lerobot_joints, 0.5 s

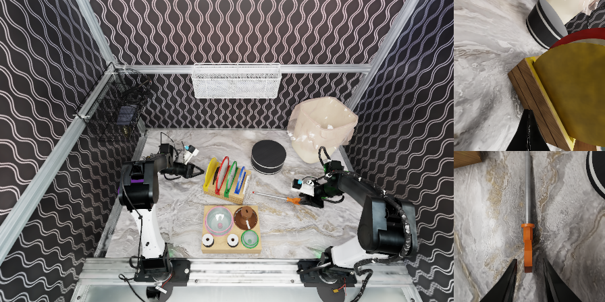R joints -7 88 50 -46 -29 -82, 270 -260 50, 15 46 -87, 96 -27 2, 32. L joints 5 118 72 -31 60 29, 402 189 62, 18 -85 -50, -62 -49 61, 0. Camera -130 56 870, 63 1 -77, 1 -100 -1
{"right_j1.pos": -7.3, "right_j2.pos": 88.4, "right_j3.pos": 50.0, "right_j4.pos": -46.3, "right_j5.pos": -28.7, "right_j6.pos": -81.9, "right_grip.pos": 35, "left_j1.pos": 4.7, "left_j2.pos": 117.6, "left_j3.pos": 72.4, "left_j4.pos": -31.2, "left_j5.pos": 59.9, "left_j6.pos": 29.2, "left_grip.pos": 0}

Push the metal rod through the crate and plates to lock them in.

{"right_j1.pos": -4.7, "right_j2.pos": 91.5, "right_j3.pos": 46.4, "right_j4.pos": -39.3, "right_j5.pos": -28.0, "right_j6.pos": -78.5, "right_grip.pos": 37, "left_j1.pos": 4.7, "left_j2.pos": 117.6, "left_j3.pos": 72.4, "left_j4.pos": -31.2, "left_j5.pos": 59.9, "left_j6.pos": 29.2, "left_grip.pos": 0}
